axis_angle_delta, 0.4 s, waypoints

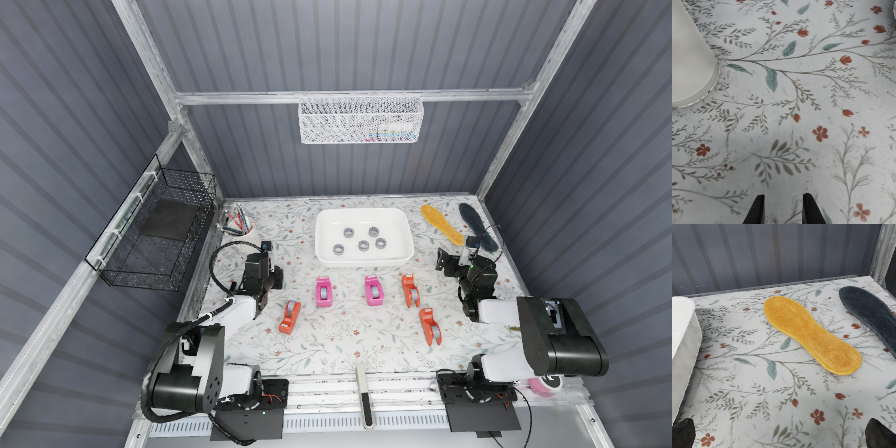R 374 -328 114, 95 -6 -32, -10 -99 -10, 96. L 351 281 81, 76 -1 -64, -7 -99 -7, 22. Camera -121 66 886, 63 0 -77, -2 -100 -1

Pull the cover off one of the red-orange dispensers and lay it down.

left position: -12.3 -5.9 2.4; rotation: 0.07 0.96 -0.28 31.8; gripper: 2.1
